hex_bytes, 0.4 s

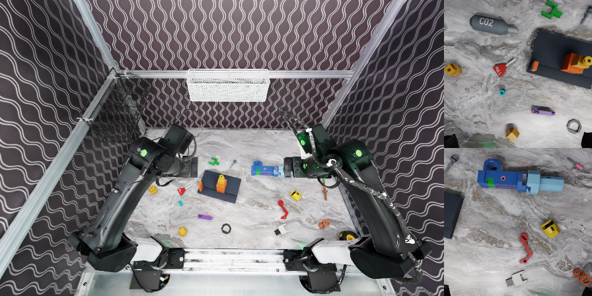R 269 561 339, 1 91 42, 100 -1 -1, 93. L -151 558 341, -1 90 43, 100 1 2, 93. Camera 890, 0 79 62, 100 0 0

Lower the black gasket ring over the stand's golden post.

7F98018027FC7F58060006978EB91B7DA7EA86701F
